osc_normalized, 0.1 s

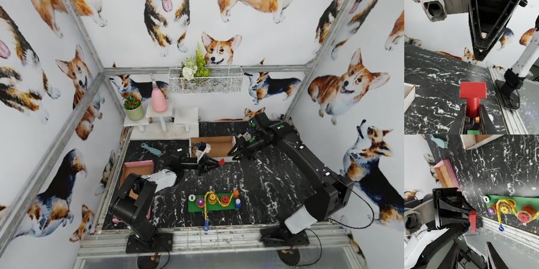R 280 -72 271, 0 72 -69, -25 -67 -70, 31. L 273 -8 217, -4 -100 -6, -94 2 33, 14. Camera -121 78 895, 65 -3 -76, -4 -100 0

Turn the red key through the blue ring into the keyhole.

[-0.003, 0.008, -0.003, 0.000, 0.000, 0.000, 0.31, 0.002, -0.001, 0.002, 0.000, 0.000, 0.000, 1.00]
